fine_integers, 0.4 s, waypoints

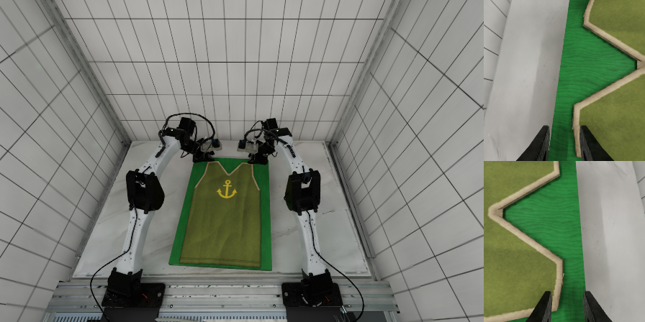R 529 -105 114, 18 56 -81, 98 -10 16, 31. L 544 76 117, 20 -61 -77, -98 -6 -20, 31. Camera -108 -66 886, 63 0 -78, 0 -100 0
52930,-10472,11450,-19767,-18865,-7885,3074,54355,7559,11746,18967,-19113,8770,3063

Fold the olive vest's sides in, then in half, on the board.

52839,-10320,9593,-19994,-18403,-7024,3052,53686,7531,9649,19084,-18527,7954,2966
